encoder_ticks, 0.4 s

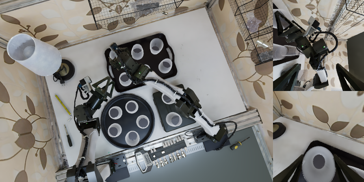R joints 37 151 132 -14 10 7, 585 86 101, 77 35 -54, 41 -91 -2, 75. L joints -5 94 42 53 49 -94, 413 146 240, 60 -80 0, 5 4 100, 94. Camera 254 64 974, 11 -3 -99, -29 -96 0
2465,3767,3545,1894,2166,2123,75,1994,3121,2530,2649,2602,977,94

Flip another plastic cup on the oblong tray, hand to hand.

2463,3801,3559,1896,2166,2121,35,1994,3121,2530,2649,2602,977,95
